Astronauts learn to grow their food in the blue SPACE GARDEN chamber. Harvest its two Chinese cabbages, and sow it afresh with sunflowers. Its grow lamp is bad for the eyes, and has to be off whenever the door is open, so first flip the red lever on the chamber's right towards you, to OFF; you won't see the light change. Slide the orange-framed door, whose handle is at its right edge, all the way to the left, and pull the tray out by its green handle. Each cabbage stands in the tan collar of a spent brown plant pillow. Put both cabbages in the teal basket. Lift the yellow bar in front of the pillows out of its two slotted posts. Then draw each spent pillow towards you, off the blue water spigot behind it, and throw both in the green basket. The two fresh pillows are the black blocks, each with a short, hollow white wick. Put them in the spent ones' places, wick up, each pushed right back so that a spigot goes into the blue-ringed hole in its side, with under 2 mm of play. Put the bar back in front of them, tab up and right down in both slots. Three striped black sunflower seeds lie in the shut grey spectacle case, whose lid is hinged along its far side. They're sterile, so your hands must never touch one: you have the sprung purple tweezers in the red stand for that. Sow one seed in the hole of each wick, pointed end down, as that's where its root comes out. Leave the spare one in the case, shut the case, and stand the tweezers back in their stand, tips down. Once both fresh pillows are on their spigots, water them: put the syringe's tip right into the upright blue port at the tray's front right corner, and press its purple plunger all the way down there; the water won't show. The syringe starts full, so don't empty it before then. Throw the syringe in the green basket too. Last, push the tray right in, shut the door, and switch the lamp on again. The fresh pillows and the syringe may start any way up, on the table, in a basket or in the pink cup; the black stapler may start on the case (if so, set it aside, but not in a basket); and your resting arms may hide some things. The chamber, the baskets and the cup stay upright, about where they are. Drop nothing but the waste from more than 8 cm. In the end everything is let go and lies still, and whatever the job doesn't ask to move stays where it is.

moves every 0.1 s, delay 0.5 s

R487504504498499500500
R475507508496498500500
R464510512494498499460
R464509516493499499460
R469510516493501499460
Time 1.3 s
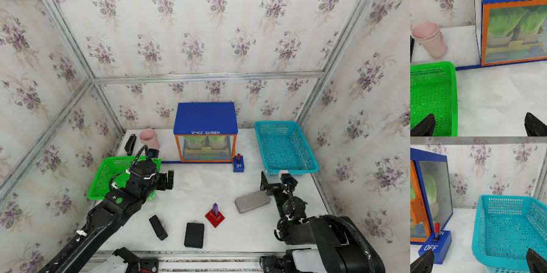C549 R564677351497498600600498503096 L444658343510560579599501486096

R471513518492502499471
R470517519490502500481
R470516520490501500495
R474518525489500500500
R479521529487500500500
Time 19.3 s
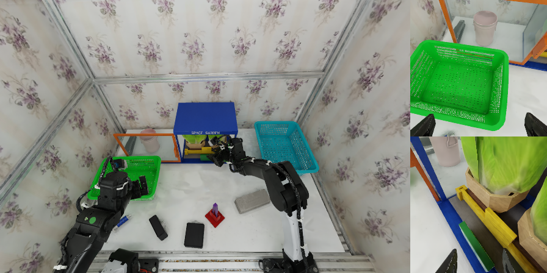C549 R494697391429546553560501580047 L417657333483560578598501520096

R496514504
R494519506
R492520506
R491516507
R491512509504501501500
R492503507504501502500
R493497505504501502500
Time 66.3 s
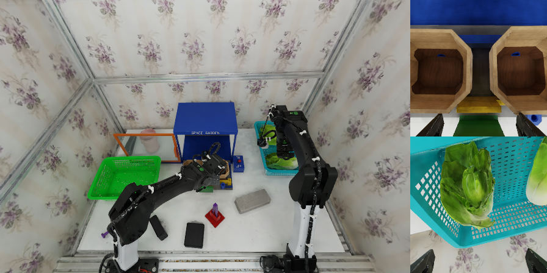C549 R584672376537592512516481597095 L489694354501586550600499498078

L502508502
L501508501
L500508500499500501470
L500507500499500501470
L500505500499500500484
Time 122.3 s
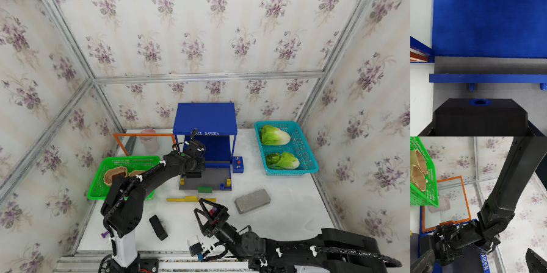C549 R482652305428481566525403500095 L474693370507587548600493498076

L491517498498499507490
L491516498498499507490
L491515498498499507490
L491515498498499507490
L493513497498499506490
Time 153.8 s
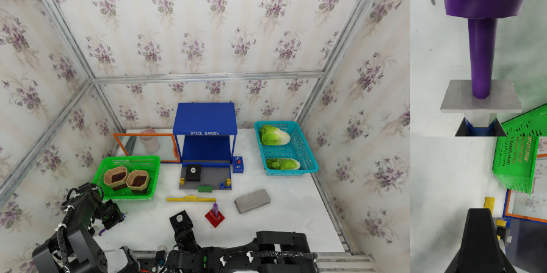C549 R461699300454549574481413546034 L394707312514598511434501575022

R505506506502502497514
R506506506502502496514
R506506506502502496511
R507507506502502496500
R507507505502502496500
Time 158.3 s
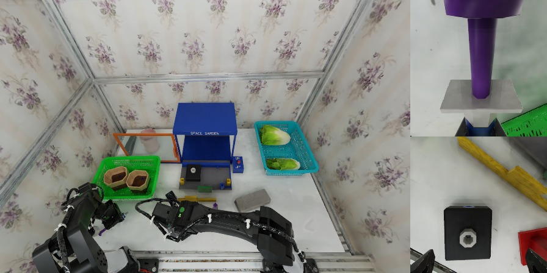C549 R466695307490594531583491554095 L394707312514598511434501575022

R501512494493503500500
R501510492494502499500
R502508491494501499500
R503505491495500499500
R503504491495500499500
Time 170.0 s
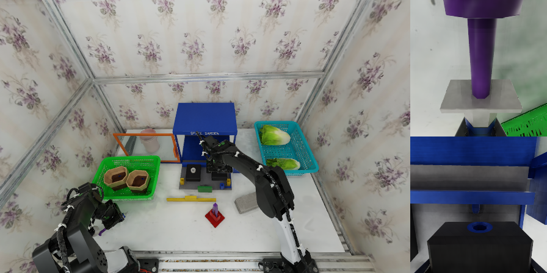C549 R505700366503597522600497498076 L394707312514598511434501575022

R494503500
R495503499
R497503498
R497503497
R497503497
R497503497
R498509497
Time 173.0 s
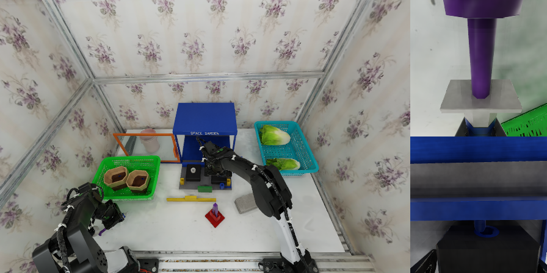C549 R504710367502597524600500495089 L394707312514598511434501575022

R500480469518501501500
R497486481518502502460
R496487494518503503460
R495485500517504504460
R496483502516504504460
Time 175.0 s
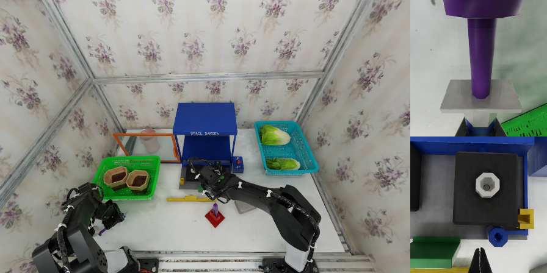C549 R503702346504588548600497498000 L394707312514598511434501575022

hold
hold
R498510500
R497520501
R498531500
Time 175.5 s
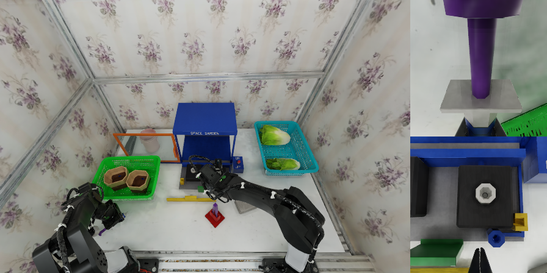C549 R503698347503586552600499497000 L394707312514598511434501575022

R498536500
R498534500
R498525500
R497516501
R498512500
R499513499
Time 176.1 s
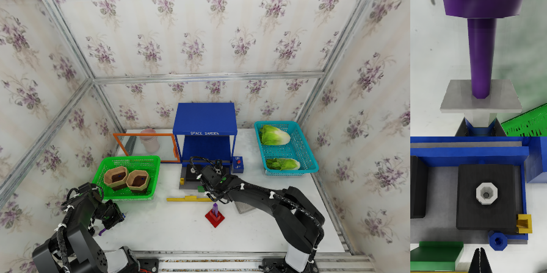C549 R502701347502585553600500497000 L394707312514598511434501575022

R500513503498500498500
R501513508497500498500
R501512511498500498500
R499507513
R497503512
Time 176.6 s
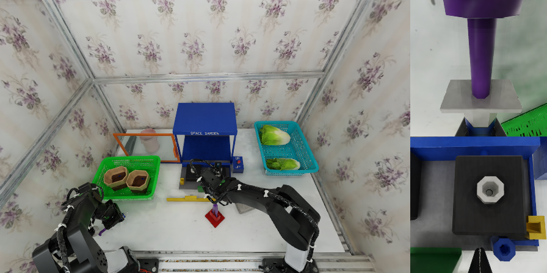C549 R502705348501584554600501497000 L394707312514598511434501575022

R496502511
R497503511
R497504510
R498505511
R498504514
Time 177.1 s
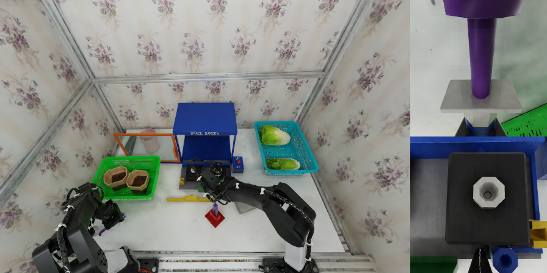C549 R503708349503585553600500495000 L394707312514598511434501575022

R499503514
R499502514
R499502512
R499502512
R499502512
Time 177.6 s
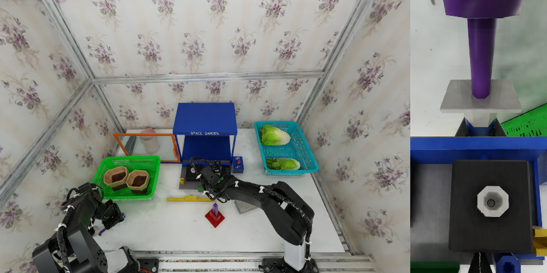C549 R502708351503585552600499496000 L394707312514598511434501575022

R499502512
R499501510
R499500507
R499499504
R499499503
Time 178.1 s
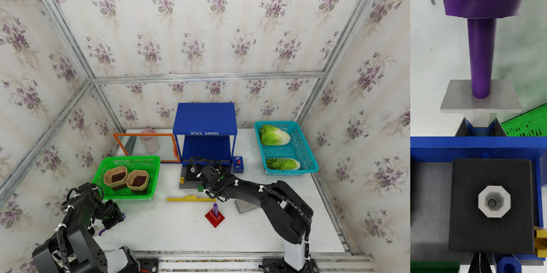C549 R502708352502586551600499497000 L394707312514598511434501575022

R499499502
R499499502
hold
hold
hold
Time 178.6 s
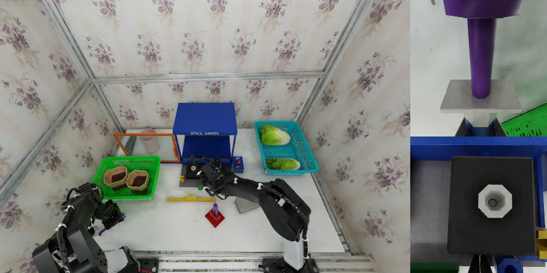C549 R502709354503586551600499497000 L394707312514598511434501575022

hold
R499499496
R499500491
R499500492
R499500492
R500486492
R500473491
R501464498496500499540
R502456505493500500540
R505461517488499500540
R507470527486501501540
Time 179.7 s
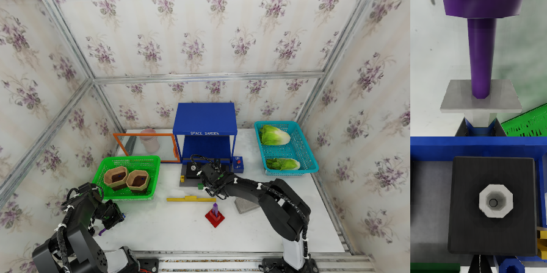C549 R502709354502586552600500497000 L394707312514598511434501575022

R510496511480498497540
R513520493474495492535
R511526481472493491519
R506517480475493494505
R505510481479494496500
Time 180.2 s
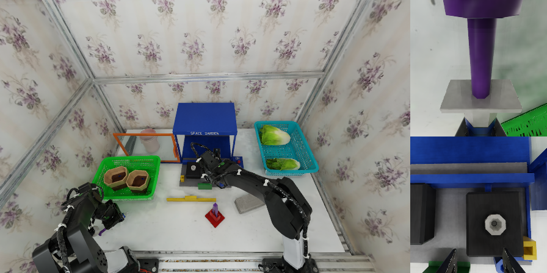C549 R500694364499586552600504495053 L394707312514598511434501575022

R507508478482495496500
R506513475484496496500
R504518473485496496500
R503520474486496496500
R502519477487497497500
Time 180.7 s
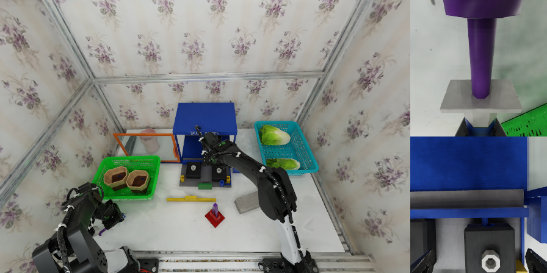C549 R502694375500592539600502495094 L394707312514598511434501575022

R502518478488497497500
R502514479489497498500
R501511479490497498500
R501509479490497498500
R501508478490498498500
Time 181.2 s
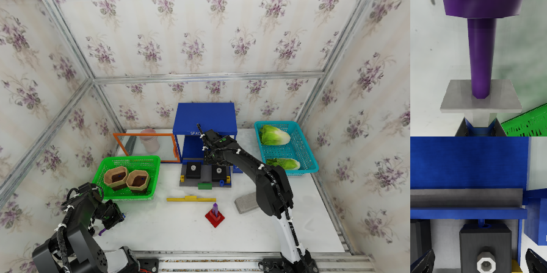C549 R504696375500594533600501496095 L394707312514598511434501575022

R501508478490498498500
R501508478490498498500
R501507480491498498500
R501506484493498498500
R501504489496499498500
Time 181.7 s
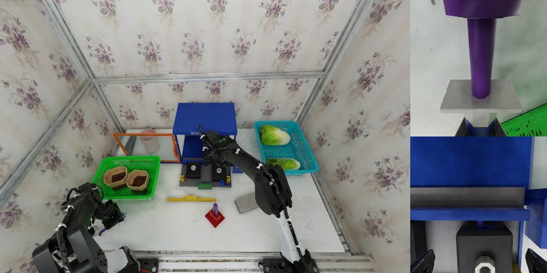C549 R504698375501595532600500497095 L394707312514598511434501575022

R501502493
R500502496
R500501498
hold
hold
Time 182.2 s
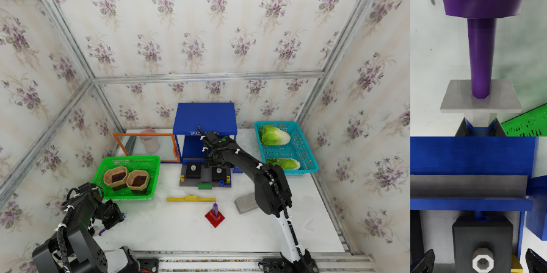C549 R505699372501597525600500497095 L394707312514598511434501575022

hold
hold
hold
hold
hold
R500498501
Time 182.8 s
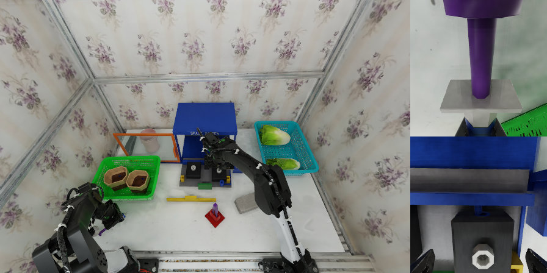C549 R504700370502597523600499498095 L394707312514598511434501575022

hold
R500498501
R499498502
R499498502
R499498501
R499498501
R499498501
R500498500
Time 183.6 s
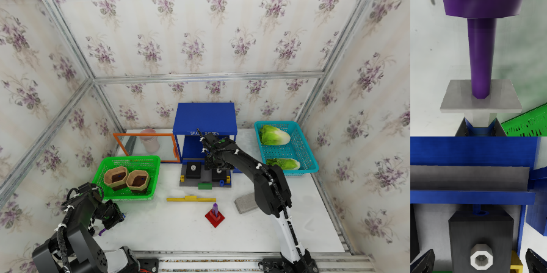C549 R505700370502597523600498498095 L394707312514598511434501575022

hold
R499499500500501501500
R498501500500502502500
R498501500
R498501499
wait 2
R499506499
R499512499
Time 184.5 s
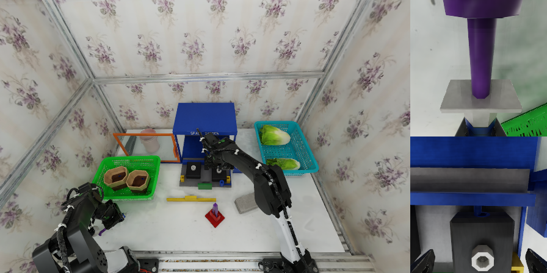C549 R504700370502597524600498498095 L394707312514598511434501575022

R499514499
R498511501
R497509502
R497510502
R498509501
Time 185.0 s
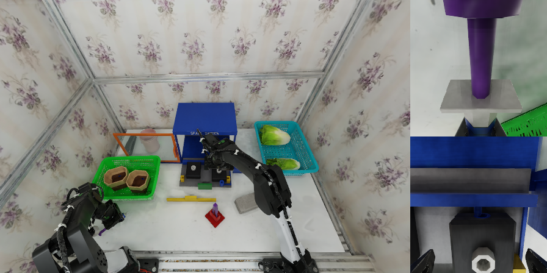C549 R505702370502597524600498497095 L394707312514598511434501575022

R498509500
R498511500
R498512499
R498509500
R498507500
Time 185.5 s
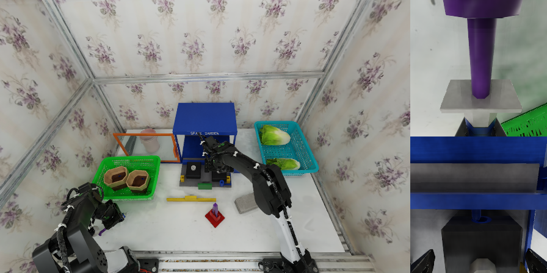C549 R505706370502597524600499497095 L394707312514598511434501575022

R498506499
R499507499
R499507499
R499507498
R500507498499500500473
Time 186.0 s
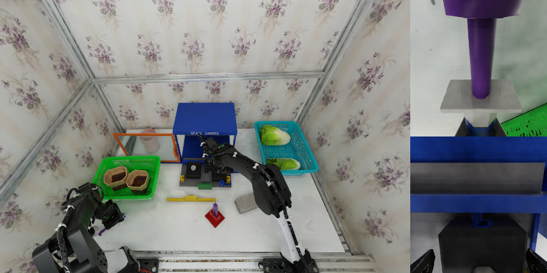C549 R505708370501597525600499497095 L394707312514598511434501575022

R500507498499500500473
R500505499499500500486
R500505499499500500492
R500505499499500500492
R500505499499500500492
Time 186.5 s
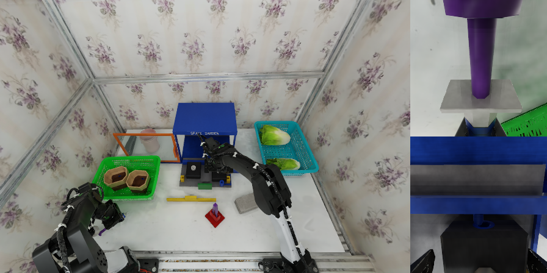C549 R504708370501597525600500497088 L394707312514598511434501575022

R500505499
R500505499
R500505499
R500504499
R500504499
R500504499
R500504499
R500504499
R500503499
R499501499
R499500499
R498498499
R498498499
R498498500
R498498501
R498498503
R498498505
R498498507
R500500500
R500500500
hold
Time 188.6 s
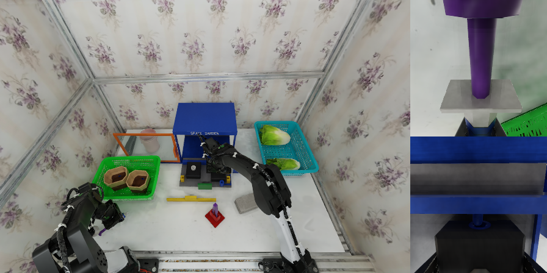C549 R504708370501597525600500497076 L394707312514598511434501575022

R501499499
R501498499
R501497499
R501497499
R501496499
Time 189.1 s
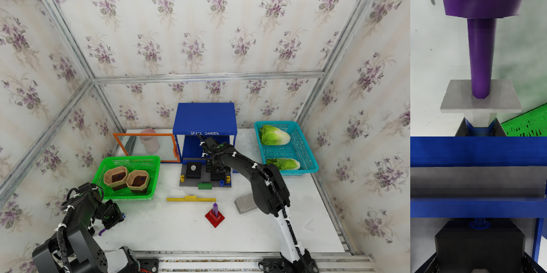C549 R504708371501597525600500496076 L394707312514598511434501575022

R501495499
R501495499
R501495499
R501495501
R501495503
R501495505
R501495507
R500495508
R500495509
R500495508
R500495508
R499495508
R499496508
R499495508
R500496508
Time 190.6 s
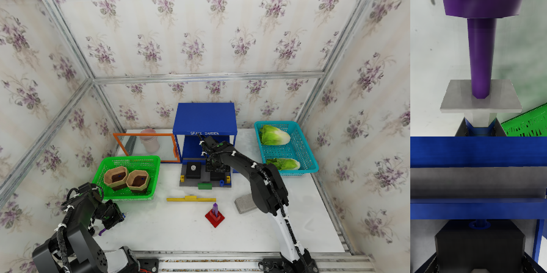C549 R504708371502597523600499496076 L394707312514598511434501575022

R499496508
R499496508503499501490
R499496507503500501490
R499496507503500501490
R499496507503500501490
R499496506503500501490
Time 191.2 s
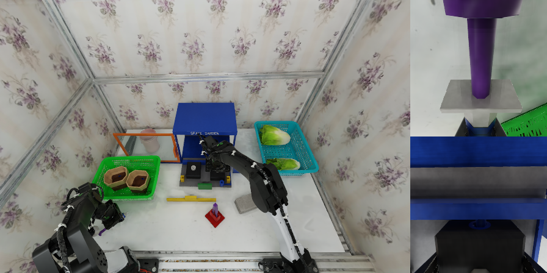C549 R504708371502598522600499496076 L394707312514598511434501575022

R499496502
R499496498
R499496498
R499496498500500500514
R499496498500500500514
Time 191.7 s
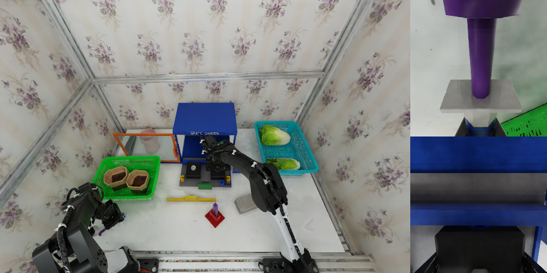C549 R504708373501597523600500497076 L394707312514598511434501575022

R500496498500501500511
R502498496
R503498496
R503498496
R503485494
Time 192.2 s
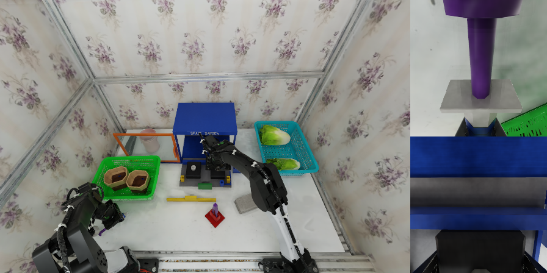C549 R503708374500597525600501497084 L394707312514598511434501575022

R503472493
R500460491
R497451490
R489458482504501501500
R484470472505501501500
R484484464503501499500
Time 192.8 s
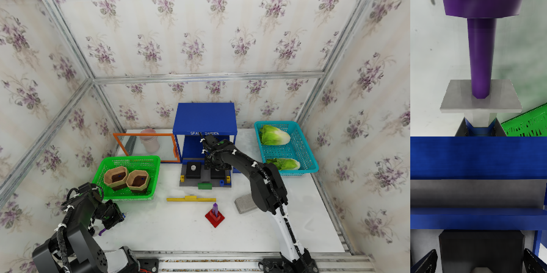C549 R504706374501597524600500497089 L394707312514598511434501575022

R478494460502501499500
R477499463503502500500
R478499465504503500500
R486496478504503501500
R485493480505503502488
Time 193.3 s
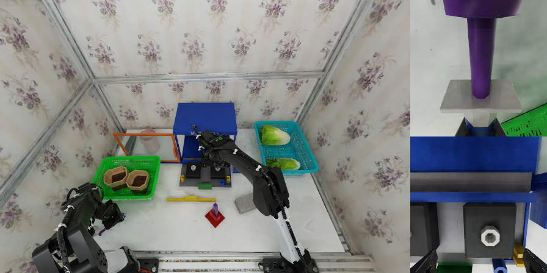C549 R499693368500596527600500498089 L394707312514598511434501575022

R484493476506503501488
R482494470506503501493
R485494476505503501500
R485494474505503501500
R486494474506503501500
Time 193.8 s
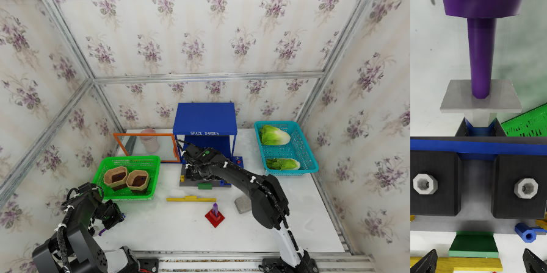C549 R488693353501596528600498501087 L394707312514598511434501575022

R485494470507503500500
R489494477506503500500
R490494475507503501500
R494494477507503500500
R496493478508504500500
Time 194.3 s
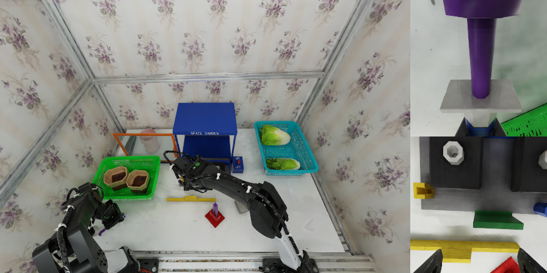C549 R480693343501594533600498500078 L394707312514598511434501575022

R495492480507503500500
R497494482506503500500
R502495491505503500500
R505500497504503499500
R507504501504503499500
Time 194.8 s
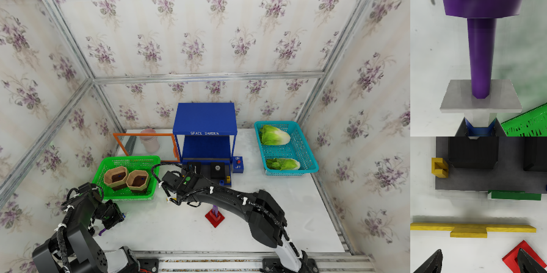C549 R474692332502592539600498500078 L394707312514598511434501575022

R505506501504502499500
R504507501504501500500
R502506501504501500500
R501506500504501500500
R500504500504501501500
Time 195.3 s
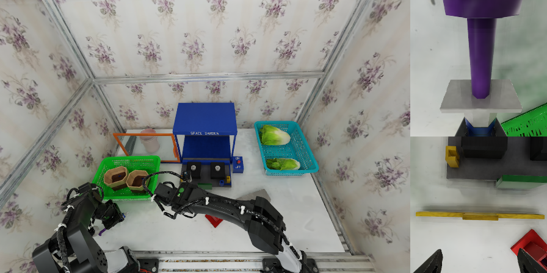C549 R470691326502590544600498500078 L394707312514598511434501575022

R502503500504501500500
R503503501503501500500
R503500501
R503500501
R504500500
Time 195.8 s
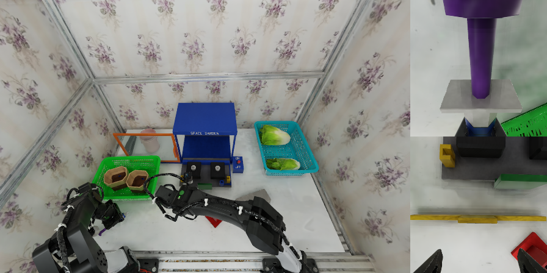C549 R471694326502589546600498499078 L394707312514598511434501575022

R504500500
R504499500
R502496500
R500496500
R500497500
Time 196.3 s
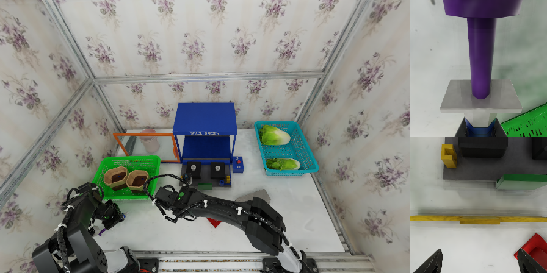C549 R470695326502588547600498499078 L394707312514598511434501575022

hold
hold
hold
R499514505
R498526511
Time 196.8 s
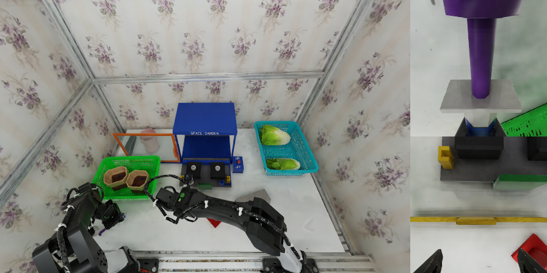C549 R471695326503587549600498498078 L394707312514598511434501575022

R497535515
R496539518
R497539518
R499539515498499497500
R500530509497498497500
R500523506497498497500
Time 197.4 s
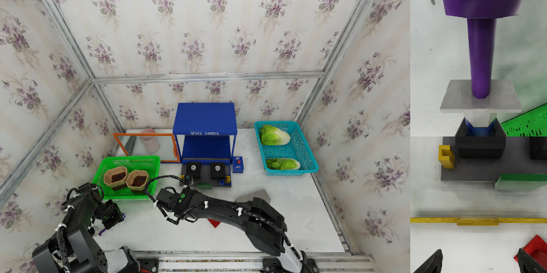C549 R471697327501587549600499498078 L394707312514598511434501575022

R500518503497498497500
R501519502497499497500
R502519501497499497500
R502519501497499496500
R503517501497499496470
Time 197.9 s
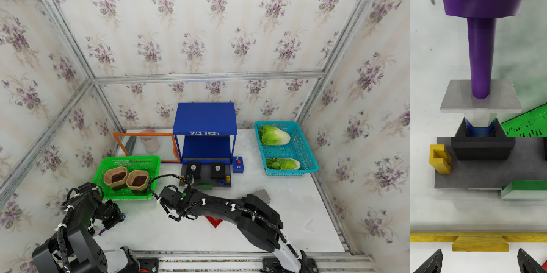C549 R470704332501586550600501498078 L394707312514598511434501575022

R502512500497499498470
R500504499498499500485
R500502499499500500493
R500502499499500500493
R500502499499500500493
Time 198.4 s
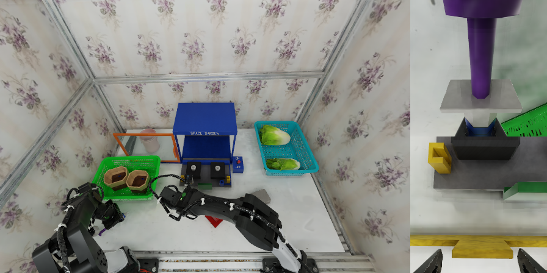C549 R470707332501587550600499498070 L394707312514598511434501575022

R500493499
R500485499
R500476499
R500467500
R499470501
R500476501
R502481500
R501482501
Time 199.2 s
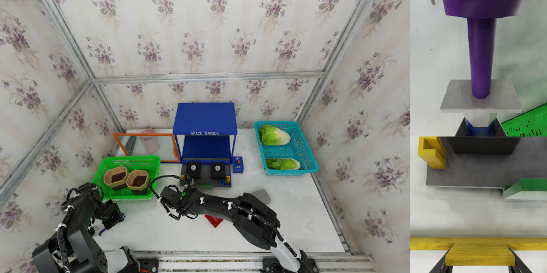C549 R470708332503588548600498499056 L394707312514598511434501575022

R500482501
R498482502503500502490
R498484502503500502490
R498486502503500502490
R499489502
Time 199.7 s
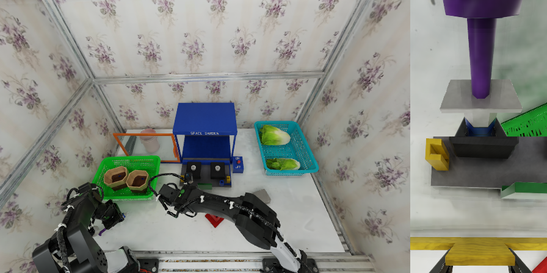C549 R470705332504589546600496499056 L394707312514598511434501575022

R500495501
hold
hold
R500502500
R500502500
